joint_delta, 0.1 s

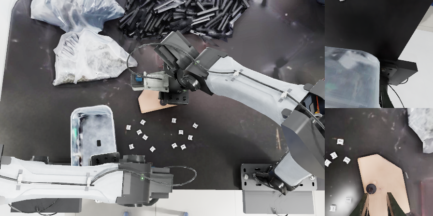R joints 47 103 65 -34 -17 -42, 224 3 66, -1 42 -91, 100 3 0, 28. L joints -92 90 58 -85 -5 -12, 8 160 101, 10 45 -89, -98 -12 -17, 6. Camera 1 1 865, 22 0 -98, 1 -100 0

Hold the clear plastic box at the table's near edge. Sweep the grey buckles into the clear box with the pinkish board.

R506489472508497493501 L387545546500507490494
